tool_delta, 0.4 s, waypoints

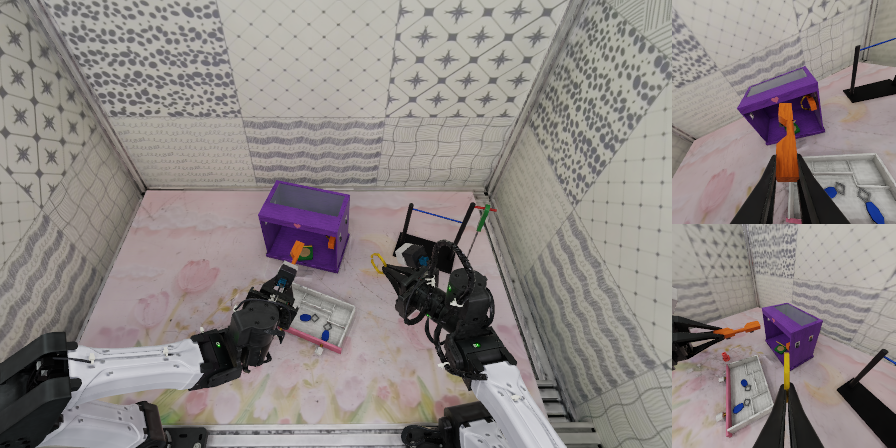R 112 642 397, -64 22 74, 75 -2 66, 4. L -110 686 400, 21 24 95, 90 33 -28, 21. Camera 884, 0 78 63, 100 -1 0

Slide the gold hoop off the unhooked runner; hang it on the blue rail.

R485507462488486506496 L481486517509496541479
